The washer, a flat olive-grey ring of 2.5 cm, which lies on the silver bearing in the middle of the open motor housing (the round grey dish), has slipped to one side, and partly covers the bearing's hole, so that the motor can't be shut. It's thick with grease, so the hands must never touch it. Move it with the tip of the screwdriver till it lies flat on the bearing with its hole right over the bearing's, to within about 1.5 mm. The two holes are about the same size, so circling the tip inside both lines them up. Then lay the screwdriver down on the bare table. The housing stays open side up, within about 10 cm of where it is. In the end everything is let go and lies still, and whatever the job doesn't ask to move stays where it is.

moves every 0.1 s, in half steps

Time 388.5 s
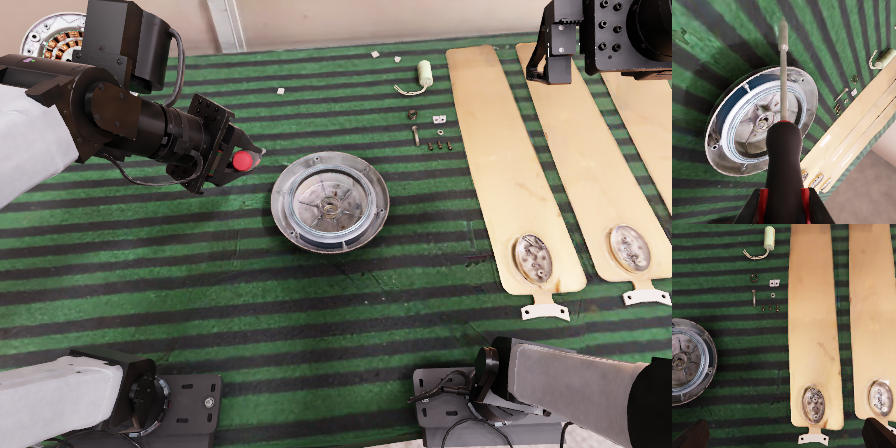C563 R562570333499586551600499503095 L474607333553578533542442570028

L567392518494490464490
L566396516491490464490
L567400513489490465490
L567408513486488467490
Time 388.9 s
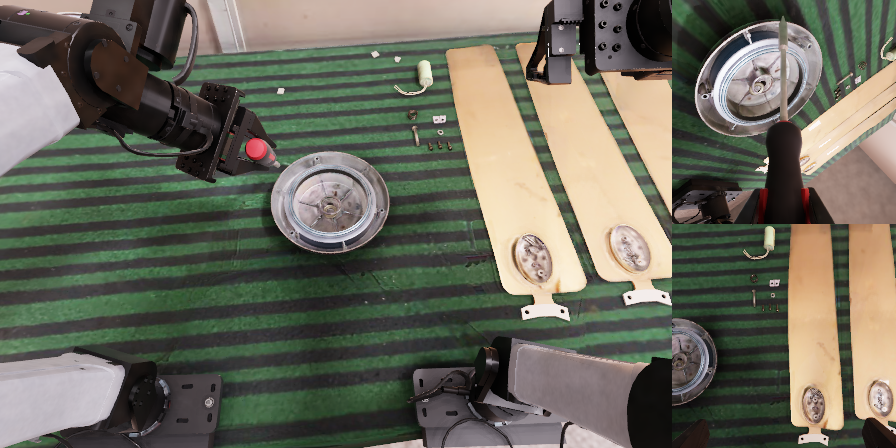C563 R562570333499586551600499503095 L480600330557579522532454583028

L569414512482488469490
L569430517480488472490
L566442520479488475490
L556448526490490478490
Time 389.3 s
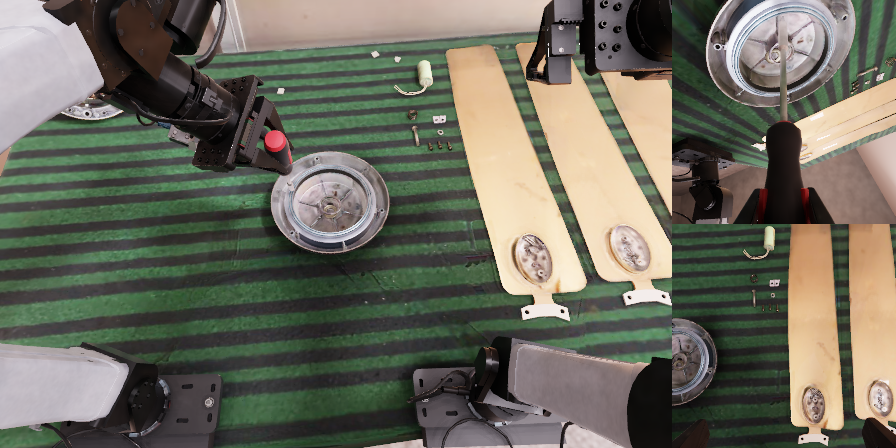C563 R562570333499586551600499503095 L486599327559581507525473593028

L550452532496492480490
L547452536502494478490
L550454541504494479490
L550456541507496480490
